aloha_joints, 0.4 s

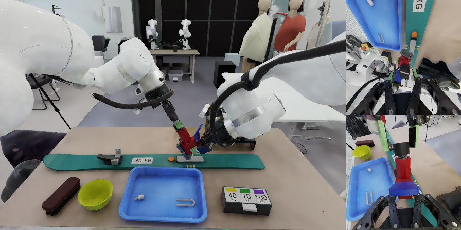R joints 22 3 6 -133 81 151 -108, 517 -83 117, 25 68 -69, 94 -35 0, 45. L joints -47 19 23 -93 -41 110 -110, 540 -13 209, -18 -50 -85, 96 11 -27, 54. Camera -99 1 590, 88 1 -47, 1 -100 0
[-0.825, 0.340, 0.402, -1.619, -0.721, 1.919, -1.915, 0.66, 0.377, 0.059, 0.101, -2.318, 1.408, 2.639, -1.883, 0.56]

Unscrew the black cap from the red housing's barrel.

[-0.774, 0.326, 0.343, -1.633, -0.699, 1.941, -1.391, 0.66, 0.377, 0.057, 0.100, -2.320, 1.405, 2.637, -1.882, 0.06]
